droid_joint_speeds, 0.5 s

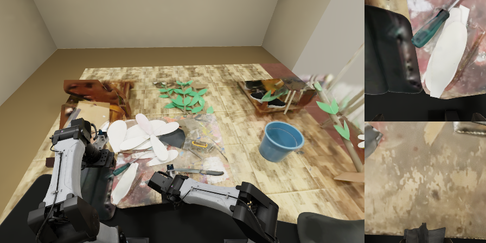R joints 63 105 71 -43 14 51, 209 61 55, 32 9 -94, 18 -98 -3, 32. L joints 21 89 88 -82 3 22, 274 356 192, 12 -1 -99, -2 -100 1, 76. Camera -48 12 838, 66 1 -75, 1 -100 0

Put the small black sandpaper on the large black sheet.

[0.00, 0.01, -0.01, 0.02, 0.00, 0.00, 0.71, 0.00, 0.00, 0.00, 0.00, 0.00, 0.00, 0.19]
